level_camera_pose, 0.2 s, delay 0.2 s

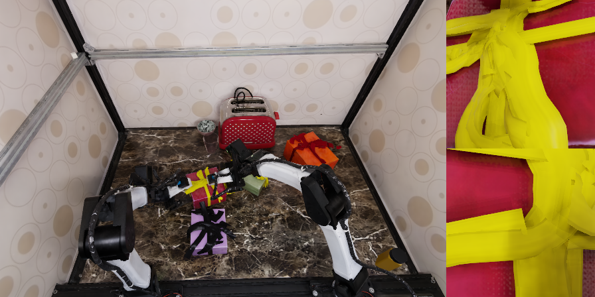R 1 822 511, -50 85 16, -29 -34 89, 71. L -143 810 459, 74 54 39, 30 25 -92, 71. Camera 877, 0 77 64, 100 0 0
R500706378450585516471466589071 L464703365574554539530525408071

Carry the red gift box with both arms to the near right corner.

R496698375445583514469465589070 L465698364575554539529526408070
